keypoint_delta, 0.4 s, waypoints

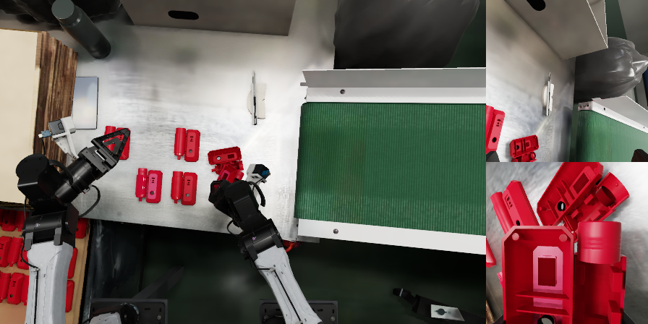R -60 991 47, -42 79 44, 66 60 -44, 71. L -280 818 153, 57 36 73, 50 -87 4, 94. Camera 1083, -1 99 12, 100 1 0

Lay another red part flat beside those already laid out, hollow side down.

R519468510468413510401442531 L542520500521439457586464469
